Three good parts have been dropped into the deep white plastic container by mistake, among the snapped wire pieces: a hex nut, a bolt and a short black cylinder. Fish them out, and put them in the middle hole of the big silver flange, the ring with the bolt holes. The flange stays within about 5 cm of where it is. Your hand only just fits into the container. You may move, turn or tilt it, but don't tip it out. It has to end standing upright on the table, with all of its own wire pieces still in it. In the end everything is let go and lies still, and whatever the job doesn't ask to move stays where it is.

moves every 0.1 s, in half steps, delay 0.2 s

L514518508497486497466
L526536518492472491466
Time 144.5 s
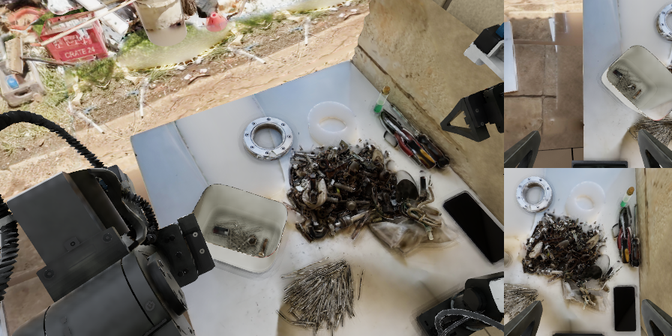C558 R590602337480587544590500543094 L466603280480588543590500543094

L537550524489460488482
L533550523489450488500
L525552520488442490500
L523554522488438492500
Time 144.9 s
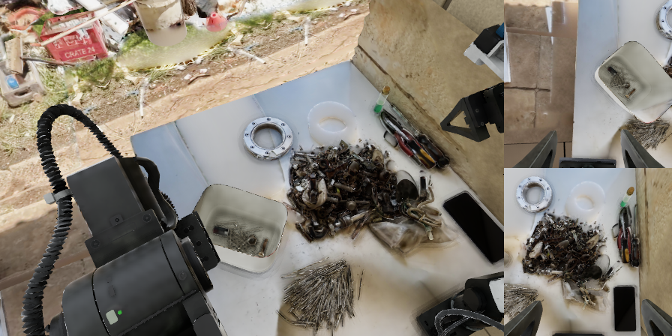C558 R590602337480587544590500543094 L472608283482591538587496550061

L523554522488438492500
L523554520488438492500
L524554518488438492500
L526554516485438493500
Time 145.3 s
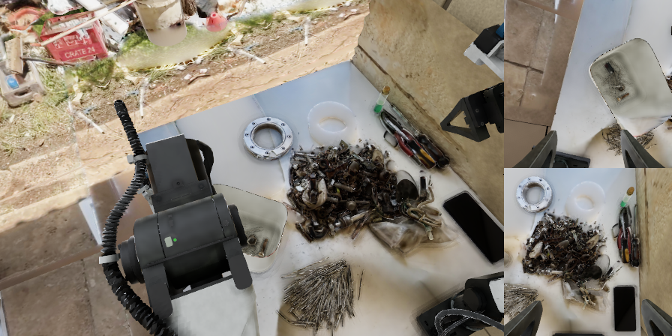C558 R590602337480587544590500543094 L480618288481595525570495571061

L525554514485440493500
L522556511485440493500
L513558504489452497500
L509562498489464501500
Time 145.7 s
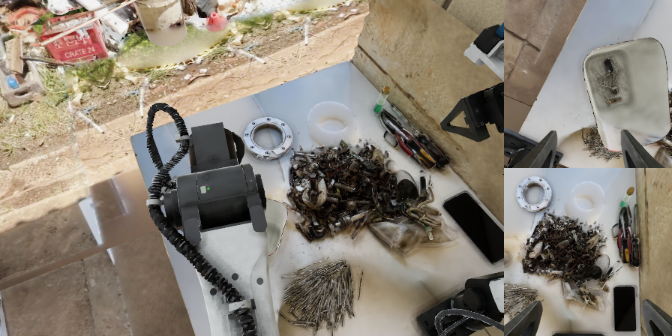C558 R590602337480587544590500543094 L485626292482597515552496585061

L504562495493476504500
L499554496494482506500
L495546496496488507500
L492536498495492509500
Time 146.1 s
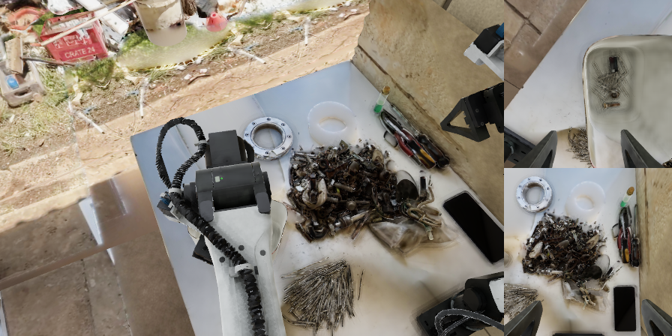C558 R590602337480587544590500543094 L487636293484598509537498593061

L491532495495494509500
L494526494495496509500
L492522491493498508500
L494518492494498506500
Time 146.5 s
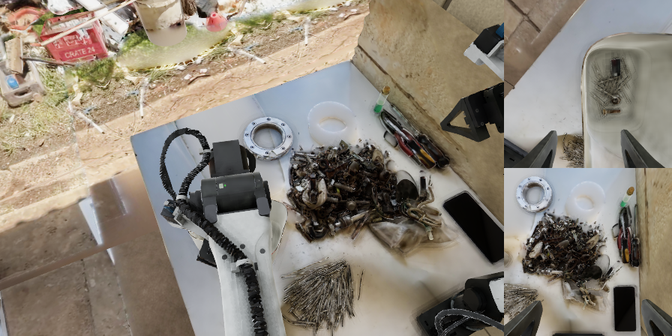C558 R590602337480587544590500543094 L487641294483598509533497594061

L493518489494498506500
L493522488492498506500
L493522488491500508500
L493516488494500506500
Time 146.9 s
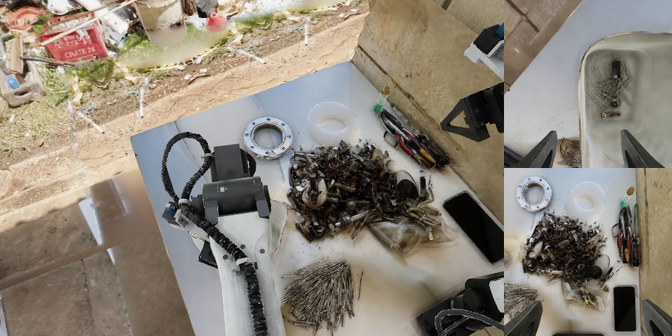C558 R590602337480587544590500543094 L487644294483598509533497594061

L493512488492500506500
L493506488492498506500
L493504488492498506500
L493504488491500508500
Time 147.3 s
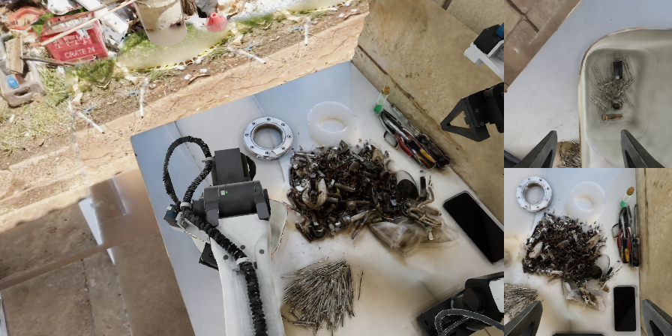C558 R590602337480587544590500543094 L487646294483598510533496594061

L493504488492500506500
L493504488492500506500
L494504486492500506500
L494504486491500508500
L494504486491500508500
L494504486492498506500
L494504486492500506500
L494504486492500506500
L494504486492500506492
L494504484492500506492
L494504484490500505484
L496504484490500505484
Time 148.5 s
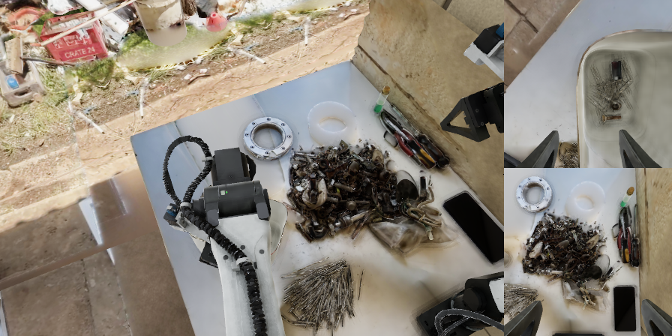C558 R590602337480587544590500543094 L487646294482598510533496594054

L496504484492500506484
L496504484492500506484
L496504484492500506484
L496504486492500506484
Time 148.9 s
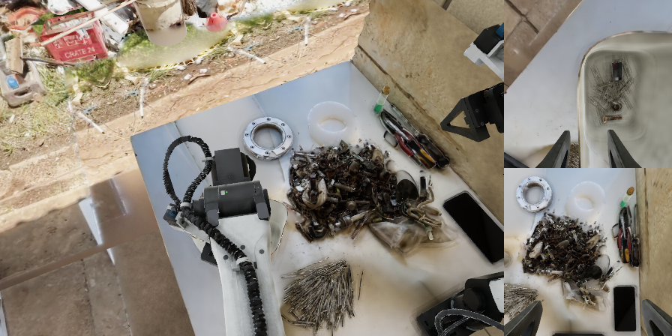C558 R590602337480587544590500543094 L487646294482598510533496594033

L498502487493500504486
L498502487493500504489
L498502487493500504492
L500502487493500504495
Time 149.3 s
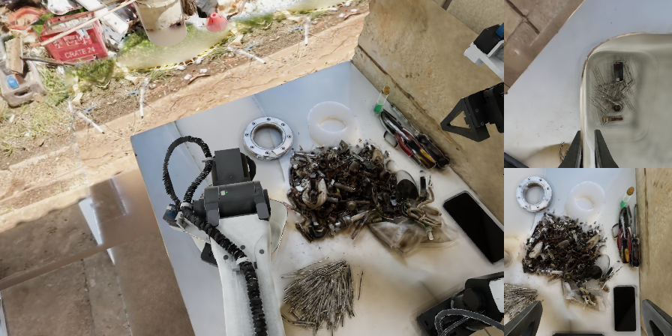C558 R590602337480587544590500543094 L487646294481598510533497594006

L500502487493500504500
L500502487493500504500
L500502487493500504500
L499484489493502504499
L498464493493504504499
L494454498493514502499
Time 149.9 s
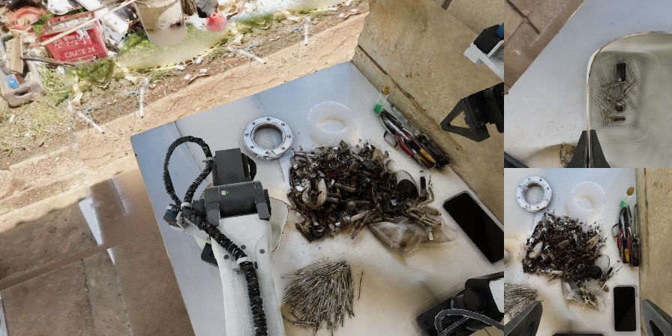C558 R590602337480587544590500543094 L487646294481598510533497594003

L491448508497522503499
L488456511499536502499
L486468510499546502499
L486476512500552500499
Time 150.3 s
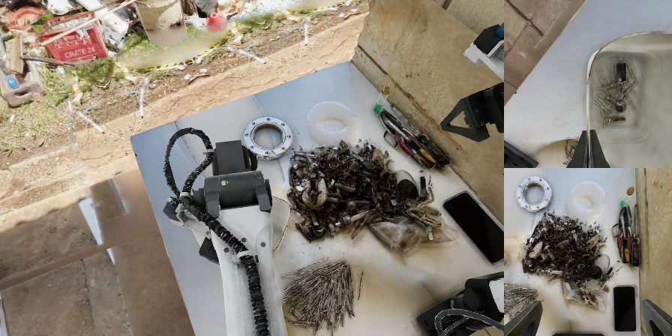C558 R590602337480587544590500543094 L487641295480598508540500592003

L485478514501556498499
L485478521503558497499
L489478528506560495499
L492478533508560494499
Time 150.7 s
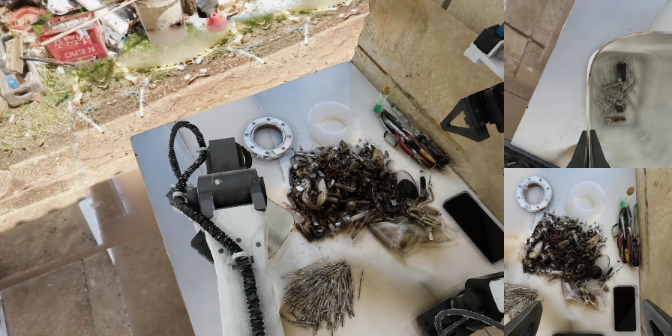C558 R590602337480587544590500543094 L485641295481598509558504581002

L491480535510560495499
L494480540511562493499
L498480548512562493499
L503482551515562492499
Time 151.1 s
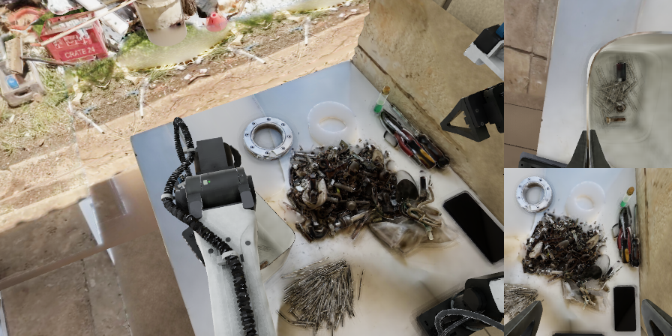C558 R590602337480587544590500543094 L483641295484598509578507563002

L505482552515562492499
L505482552515560492499
L505480554515560492499
L505482552515560492499
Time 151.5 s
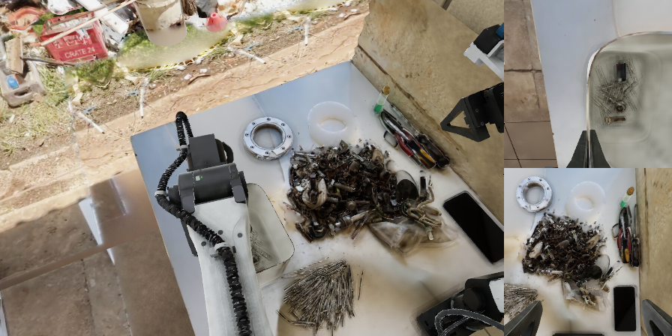C558 R590602337480587544590500543094 L483642299490599512593505535002

L504482547515562492499
L505486545515556492499
L506488544516552490499
L507492540516538490499
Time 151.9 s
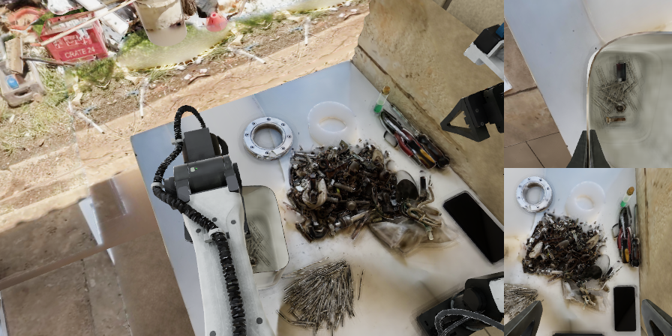C558 R590602337480587544590500543094 L483643302494599514599504512002

L507498533513528491499
L508500528511518491499
L508506523509514490499
L508512521507512490499
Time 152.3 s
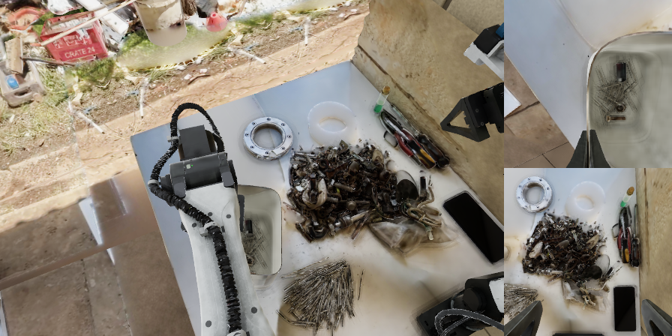C558 R590602337480587544590500543094 L483644306497598517600504495003

L507516519507510490499
L508516515507508492499
L507516512505506491499
L505514510502504492499
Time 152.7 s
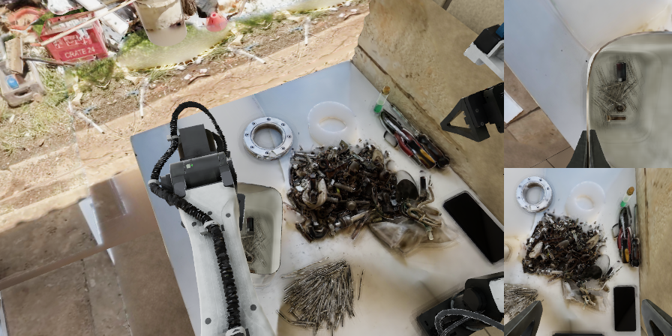C558 R590602337480587544590500543094 L484644307498598519600503492003

L504514507502504492499
L504514507502504492499
L504514507502504492499
L504514507502504492499
L504514507502502492499
L505512506502502494499
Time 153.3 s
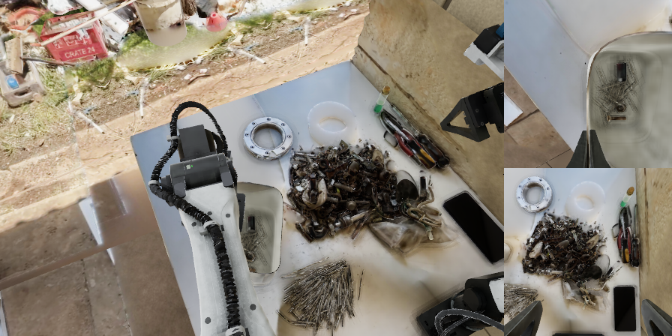C558 R590602337480587544590500543094 L484645308499598520600503491003

L503510503
L503508503
L503508503
L503508503
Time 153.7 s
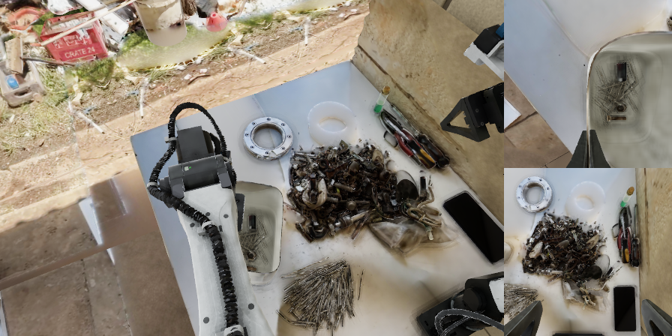C558 R590602337480587544590500543094 L484645308501598521600501490003

L503508503
L503508503
L503508503
L503508503
L503508503
L504506501
L504506501
L504506501
L502506501
L502506501
L502506501
L502506501
L502506501
L502506501
R478508496502484494460 L502506501499500498540
R459516492504470487460 L502506501499500498540
R445522489505460483468 L504470501501496498540
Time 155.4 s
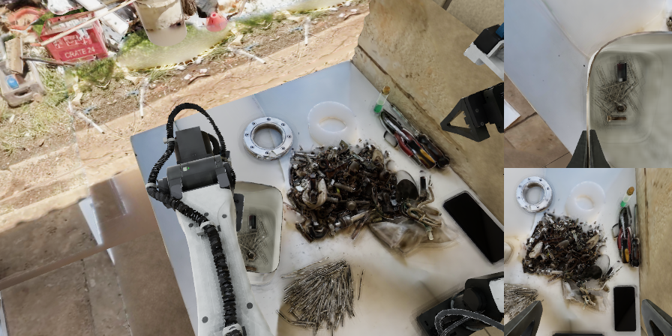C558 R590602337479587544590500543076 L484646308501598521600501490016

R448520491508460481488 L503426503506492500520
R465512498512468483493 L503406503508488500512
R465512500512466483500 L496390493508482500500
R463514499512464481500 L494390471504476499500
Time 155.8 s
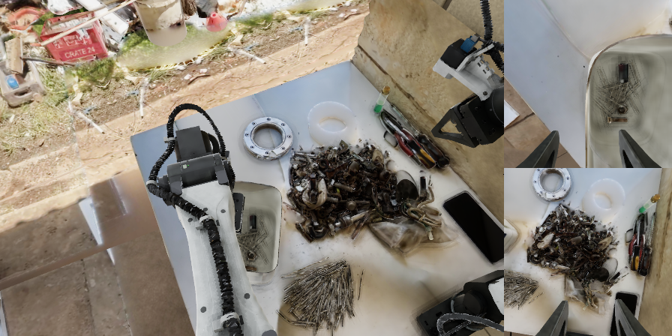C558 R581606334476589539580495560044 L483645310501598521600501491058

R465514500512468483500 L493400462502478499500
R465516500510468482500 L479408444506470500500
R464518502510468482500 L465414422510464503500
R465518504510468482500 L459416416511462503500
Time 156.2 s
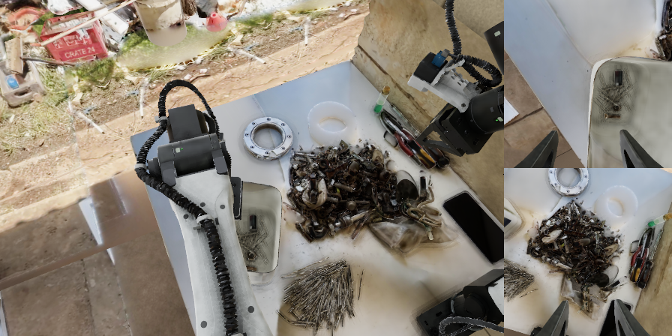C558 R574608332475589538567488573043 L482635311500597524600500497059

R463520504508468481500 L456420409513460506500
R461520503508466481500 L456432409509460505500
R462520501510468482500 L458442412507460504500
R460520500510466482500 L456440411509460505500
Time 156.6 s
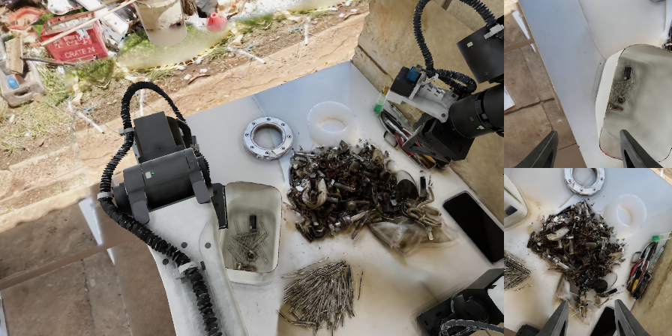C558 R568610330474590536553482583043 L475626302495595530599500514059

R460520500510466482500 L457440408511460505500
R461520503510468482500 L461440409511462505500
R460520502510466482500 L461438409510462507500
R460518500510466482500 L462440411510462507500
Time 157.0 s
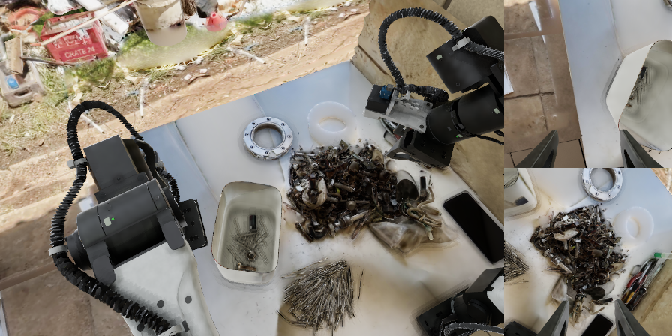C558 R561613329474591534536477590043 L467621292489594532595500532059

R462518501509466484500 L463442414508462507500
R460516500509466484500 L466440412510462507500
R458514502511464485500 L466436412512462508500
R458512502511466485500 L469430417514464510500
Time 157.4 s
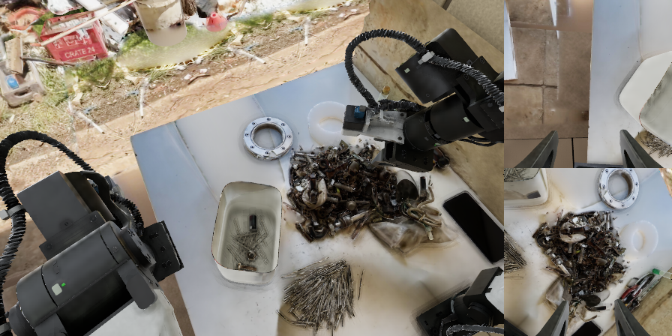C558 R554617327475592531516473595043 L457616279481593532586500551059

R456508501511464485500 L470424420515464511500
R455504503513464485500 L471422422517466513500
R455500503512466487500 L475424425515468511500
R449504501513460485500 L493436446514478510500
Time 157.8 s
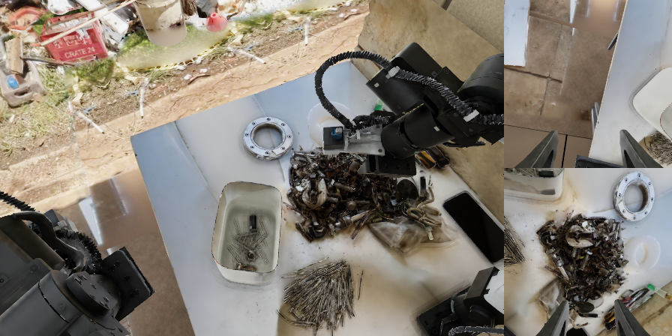C558 R548621326477593527497471596043 L448611268472591530574501567059

R444508500513456483500 L511446470510490509500
R436512497514450481500 L521458486508498507500
R434512497515448479500 L522458488508498507500
R435510499516448482500 L522458488508498509500
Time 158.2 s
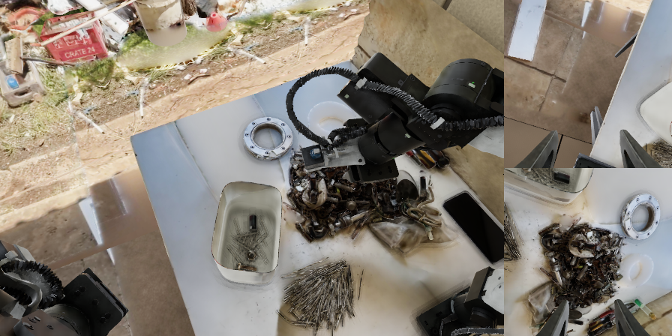C558 R540624324479594525474470592043 L444608262468590530568500573059

R438510498516448482500 L521458487508498509500
R442512499516448482500 L521458487508498509500
R440510498516446482500 L521458487508498509500
R440512497514446481500 L521458487508498509500
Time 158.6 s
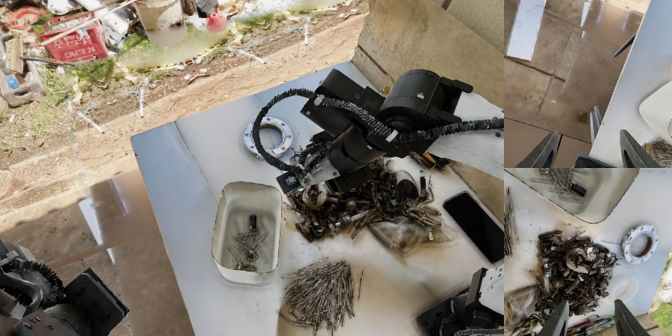C558 R531627322480595524452469582043 L445608262469590530568499573059

R440512497514444481500 L521458487508498509500
R441514495515444479500 L518462489506498508500
R444516491515444479500 L511474491505498506500
R447518490513444477500 L504492495
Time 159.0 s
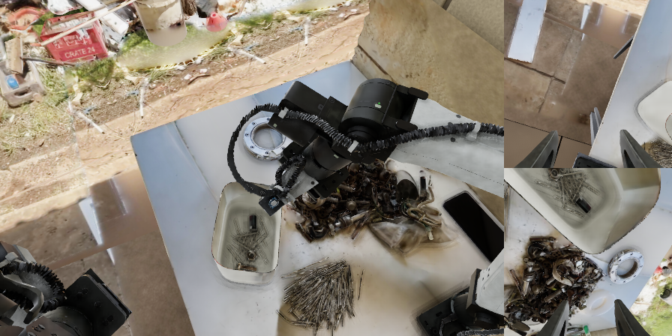C558 R519630321480595524428469562043 L447604261465588532568500573059

R451520489514444475500
R453520490512446474500 L498504499
R464522489512448474500
R482518490509460476500 L498502501
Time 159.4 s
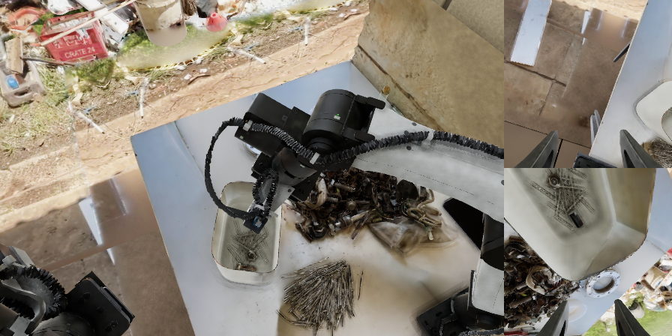C558 R509632321478594525414470541043 L447603261465587533568500573059

R492518491507468477500 L498502501
R494516492506474481500 L498502501
R492518491505478483500 L496502501
R497520491503482482500 L496502501
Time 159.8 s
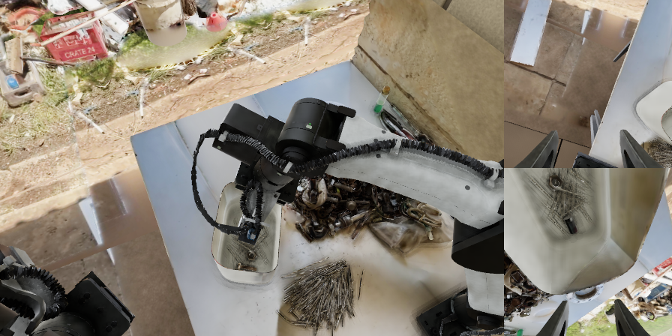C558 R502634320479594525406473522043 L447603261465588533568500573059

R496520493503484482500 L496502501
R498518493503486484500 L496502501
R502518492503486484500 L496502501
R502518492503486484500 L496502501
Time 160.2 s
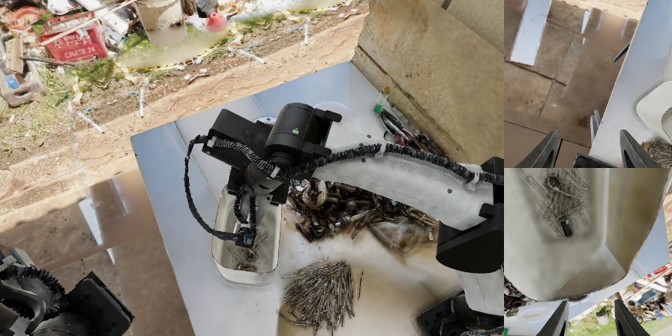C558 R498636319479595525404475513043 L447603261465588533568500573059

R504514493503490484500 L498502501
R508512494502492486500 L498504501
R514512496502496486500 L498504501
R516512494502496486500 L498504501
